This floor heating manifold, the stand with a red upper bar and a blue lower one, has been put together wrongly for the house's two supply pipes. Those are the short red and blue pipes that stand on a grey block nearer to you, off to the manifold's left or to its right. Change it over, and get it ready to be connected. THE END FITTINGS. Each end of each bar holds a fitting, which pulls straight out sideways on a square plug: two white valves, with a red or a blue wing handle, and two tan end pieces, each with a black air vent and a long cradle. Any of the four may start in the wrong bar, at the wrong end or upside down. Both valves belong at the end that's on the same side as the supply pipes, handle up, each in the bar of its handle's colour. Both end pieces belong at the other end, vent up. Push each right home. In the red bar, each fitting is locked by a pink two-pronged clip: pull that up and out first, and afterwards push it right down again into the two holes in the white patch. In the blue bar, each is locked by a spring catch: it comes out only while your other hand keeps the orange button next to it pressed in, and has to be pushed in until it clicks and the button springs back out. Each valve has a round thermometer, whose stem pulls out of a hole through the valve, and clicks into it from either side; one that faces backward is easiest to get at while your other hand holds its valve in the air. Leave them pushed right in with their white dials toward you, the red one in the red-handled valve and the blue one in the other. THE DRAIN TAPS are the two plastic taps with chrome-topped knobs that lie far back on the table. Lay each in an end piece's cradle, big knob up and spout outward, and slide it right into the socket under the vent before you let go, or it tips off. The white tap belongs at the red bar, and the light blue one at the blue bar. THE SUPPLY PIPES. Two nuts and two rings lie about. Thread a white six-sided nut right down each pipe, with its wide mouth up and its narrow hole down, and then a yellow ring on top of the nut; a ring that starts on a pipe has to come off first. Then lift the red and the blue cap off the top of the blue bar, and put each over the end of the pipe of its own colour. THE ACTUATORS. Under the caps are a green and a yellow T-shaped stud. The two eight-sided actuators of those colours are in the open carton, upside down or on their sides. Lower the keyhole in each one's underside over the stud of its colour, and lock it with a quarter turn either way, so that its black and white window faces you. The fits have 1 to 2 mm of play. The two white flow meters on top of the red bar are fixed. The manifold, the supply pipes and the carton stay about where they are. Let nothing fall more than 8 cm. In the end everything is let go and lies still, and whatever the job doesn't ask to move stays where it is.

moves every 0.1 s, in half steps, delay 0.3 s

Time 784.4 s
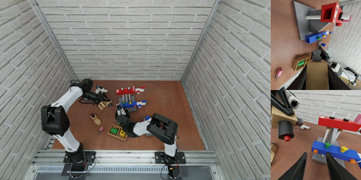C550 R467688363466522591594503534046 L450674369580560500558422525037

R515448456484506575500 L535454500421456482490
R516452457484504570500 L532456499423458481490
R519444454480504580500 L527460498423462481490
R522434452479502592500 L524462497425464480490
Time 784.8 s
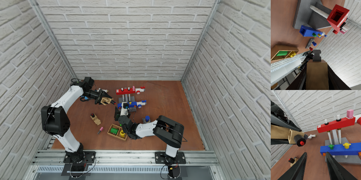C550 R468677360463513592585546528046 L455669368585553498541436565037

R526428449477500601500 L518466499425466480490
R529432452476500603500 L513472502425468477490
R513452478479496578500 L505486501443474483490
R496470505483494553500 L500498500461482489490
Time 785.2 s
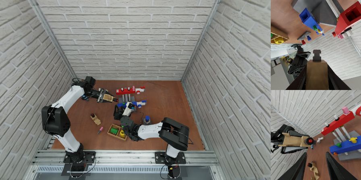C550 R469666356461503592558579522046 L459664368590544497523461589037

R486494523489494521500 L499498498477490493490
R480502533496496500500 L498494501486494497490
R480518517497494490500 L497494502492496498490
R483528499496492486500 L497496502495496499490
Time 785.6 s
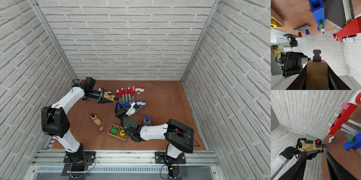C550 R470657357462495592527595516046 L460664367593538496512480597037

R486524485497492488500 L497494502495496499490
R490520483495492489500 L497496502495498499490
R491520485495494489500 L496496500
R491520485495494489500 L496498500
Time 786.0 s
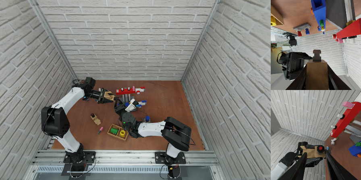C550 R469657361463495593526595516046 L460664367593537497511482598037

R493516485497494490500
R497512488498496492500
R498508489
R501504490
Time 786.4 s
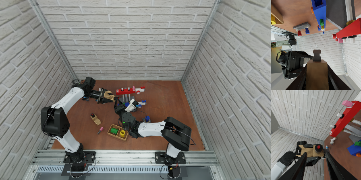C550 R469659361462497592529595515046 L460663367593536497510483598037

R503500493
R505498497
R503496498
R503496498 L501504502
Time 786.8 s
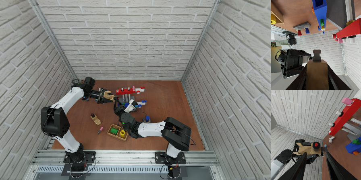C550 R468660360460499592531594514046 L460663367593536497510483598037

L501504502
L501504502
hold
hold
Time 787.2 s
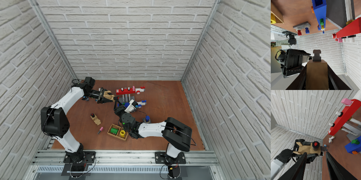C550 R468660359460499592531594515046 L460662367593536497510483598037

R493498516500500504500
R486496527
R479494538
R471494548500496504500
R473498549
R477502547
R483504534498500501500
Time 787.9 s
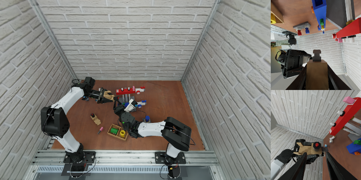C550 R466659362459498591530594515046 L460663367593536497510484598037

R487504524498502501500
R491508517
R493508516
R493510516
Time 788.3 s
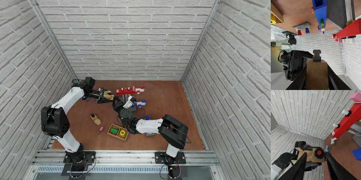C550 R465658366459497591529594516046 L460663367593536497510484598037

R493510516
R493510516
R494510513
R496506509
R498502504
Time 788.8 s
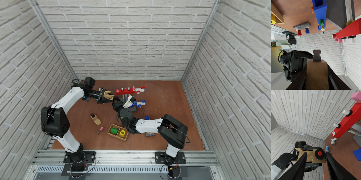C550 R464658367459497591530594516046 L460663367593536497510484598037

hold
hold
hold
R500498500501500502460
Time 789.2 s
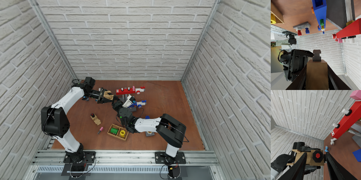C550 R464659368460498592530594515046 L460663367593536497510484598037

R500500500500500500460
R500498500500500500474
R499496498501500502478
R499496498501500502478
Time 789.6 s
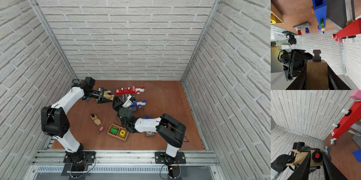C550 R464660368460499592530594514022 L460663367593536497510484598037

R499496498501500502478
R499496498
R499496498
R499496498
R499496498
R500496500
R500496500
R500496500
R500496500
R500496500
R500496500
R500496500
R501496502
R501496502
R500496500 L500500500500498500514
R500496500 L500500500500498500514
R500496500 L500502500500498500513
R502496499
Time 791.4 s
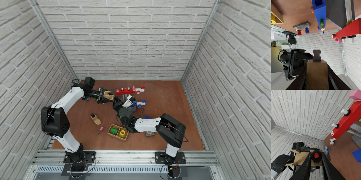C550 R464660368460499592530594514022 L460663367593536497510484598037

hold
L499496498
L499496498
L499494498
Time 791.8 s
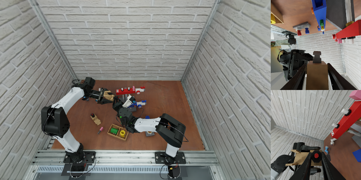C550 R464660368460498592530594515022 L460664368593536497509484598049

L478488490500502500500
L456480485496504500500
L432476476501510506500
L417476471506518510500
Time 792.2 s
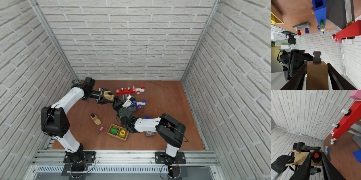C550 R464660368460498592530594515022 L460663367593536497509484598049

L421520466527536533500
L426562463547550554500
L413582464566558570500
L393586474577560577500
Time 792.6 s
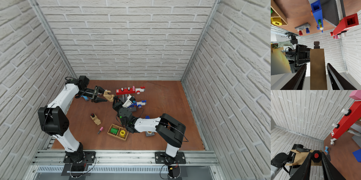C550 R464660368460498592530594515022 L448658367591541497514476596049

R488508514497500483490 L371576475581556580500
R473518528496502467490 L359566468583554579500
R449540552490504433490 L354556464581554580500
R436574572485506402490 L353552470580554582500
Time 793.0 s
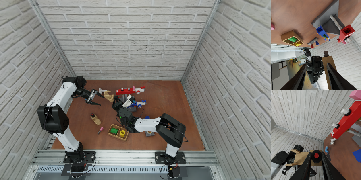C550 R464659368460499592530594514022 L435669362571570495547457577049

R438606579479506377490 L353548474577554584500
R450624575475502363490 L356544478575552585500
R468622566474500364490 L362536481572554588500
R481610558473496367490 L368530486568554590500
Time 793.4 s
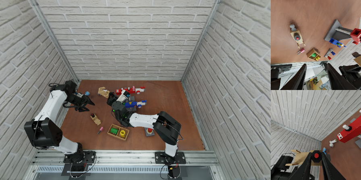C550 R452657378462509592554583514022 L415676354543589514577456546049

R498600548473492371490 L387520496559552586500
R510596540474490373490 L404512504551550581500
R523592530476490386490 L439508507532538558500
R531588524477490397490 L465510500516524535500
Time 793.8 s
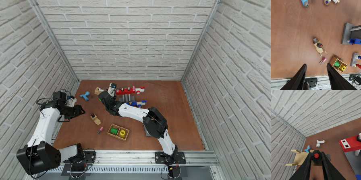C550 R442664389472534590589544511022 L398683346514591539596478517049

R534564521487496433490 L480504505507514519500
R530534526496500467490 L485504507503508512500
R529524520500504484490 L485500509502504511500
R521520515501506490490 L485498509502502508500
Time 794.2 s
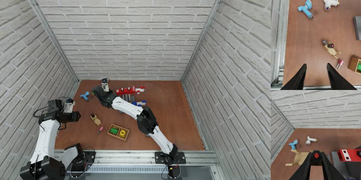C550 R440669394482548586598508516022 L393685344503587549600496501049

R514520508499504491490 L486498508502502508500
R510522505499504491490 L487498510502502508500
R511522503499504491490 L489498509501502506500
R511522503499504491490 L491500505
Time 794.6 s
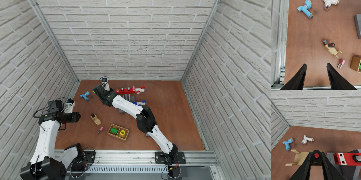C550 R442670396484549586599504516022 L392685344502587549600497500049

R509522504499504491490 L495500503
R509520504500504493490 L497500502
R507518503499502494490
R504518502
